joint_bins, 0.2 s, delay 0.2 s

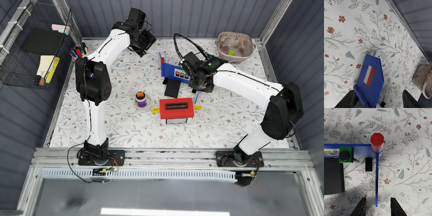R joints 43 90 74 -59 29 59, 300 -142 149, 49 -19 -85, -34 -94 1, 29. L joints -19 121 113 -47 9 -61, 510 102 168, 49 -33 -81, 47 -68 56, 60. Camera -196 23 840, 47 2 -88, 1 -100 -1

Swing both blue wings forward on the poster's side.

126 130 125 135 127 126 84 128 128 128 128 128 128 169
